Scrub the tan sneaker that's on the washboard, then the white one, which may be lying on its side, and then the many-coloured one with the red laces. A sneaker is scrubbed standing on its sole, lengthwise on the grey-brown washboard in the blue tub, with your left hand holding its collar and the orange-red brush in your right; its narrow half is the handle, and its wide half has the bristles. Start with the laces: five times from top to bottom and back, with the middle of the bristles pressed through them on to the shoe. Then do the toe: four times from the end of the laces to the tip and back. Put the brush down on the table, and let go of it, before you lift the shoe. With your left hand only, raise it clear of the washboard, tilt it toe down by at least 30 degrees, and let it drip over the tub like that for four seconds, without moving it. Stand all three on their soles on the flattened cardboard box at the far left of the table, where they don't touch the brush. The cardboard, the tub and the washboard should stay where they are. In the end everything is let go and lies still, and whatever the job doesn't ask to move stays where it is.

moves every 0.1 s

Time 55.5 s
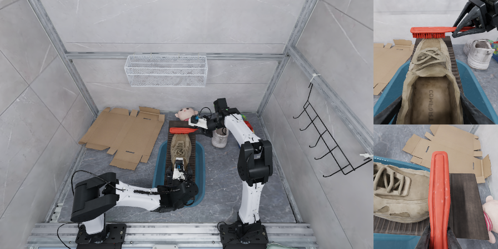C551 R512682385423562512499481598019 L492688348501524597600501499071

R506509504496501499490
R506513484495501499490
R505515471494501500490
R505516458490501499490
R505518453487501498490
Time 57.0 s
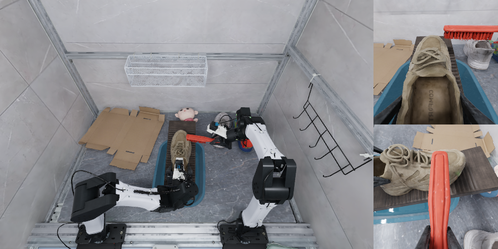C551 R534678365425564516518496598019 L492688348501523597600501499071

R540498494499510504490
R539497495499510505490
R538501498501509505490
R537506499501509505490
R531517499502508504490
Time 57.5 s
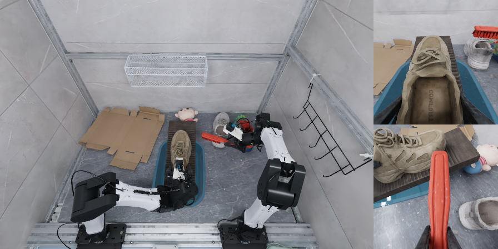C551 R551680364428564527535499594019 L492688348501523597600501499071

R527524501503506503490
R520531503504504503490
R517533505506503503490
R515537506505503503490
R515540506504503503490
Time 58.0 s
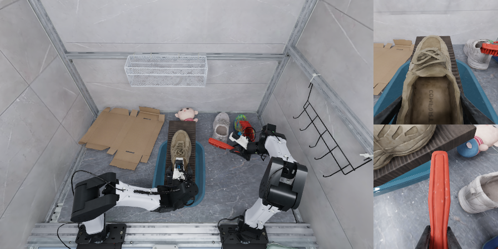C551 R559693363431564533543500590019 L492688348501523597600501499071

R516542507504503503490
R516543507504503503490
R515543507504502503490
R512541507504502503490
R508530506504500503490
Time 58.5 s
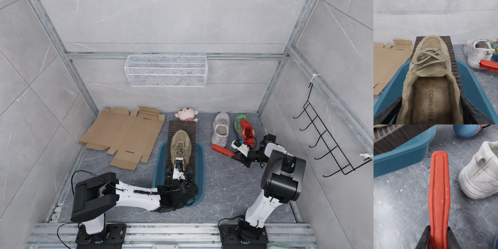C551 R564709363432564536548501588019 L492688348501523597600501499070

R504526503503500503490
R502523502503499503490
R501524500502500504490
R500524499501500504490
R500517499501500504490
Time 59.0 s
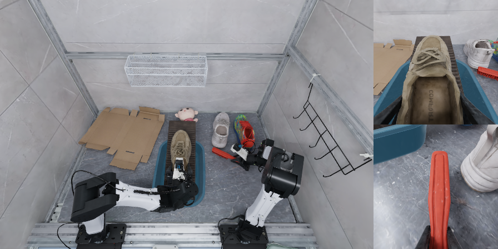C551 R565717363432564537548500588019 L492688348501523597600501499070

R499513500501499504490
R499512499501499504490
R499514498500499505490
R498515497499499505490
R498515496499499505490
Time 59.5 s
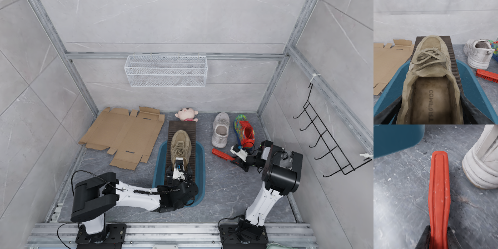C551 R565721363432564537548501588019 L492688348501523597600501499070

R497514496500500504490
R497511496500500504490
R498508497500500504490
R499505499500499504490
R498505498500499504490
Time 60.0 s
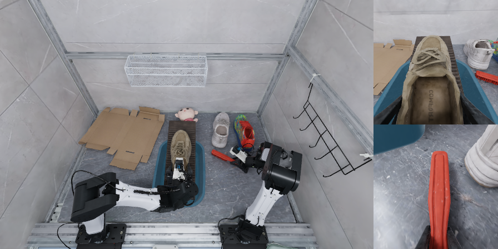C551 R565723363432564537548501588019 L492688348501523597600501499070

R498505498500500505490
R498505498500500505490
R499504498500500504490
R499502499
hold
